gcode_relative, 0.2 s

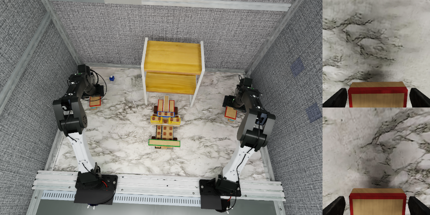R 447 -417 45, 24 -7 -97, -27 -96 0, 85. L 484 407 42, 24 3 -97, 19 -98 2, 84. Camera -91 0 981, 48 0 -88, 4 -100 2

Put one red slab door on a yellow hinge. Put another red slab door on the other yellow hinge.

T1 G91 G1 X-0.1 Y0.2 Z0.3 A0.0 B0.0 C0.0 S85.1
T2 G91 G1 X-0.1 Y-0.2 Z0.5 A0.0 B0.0 C0.0 S85.6
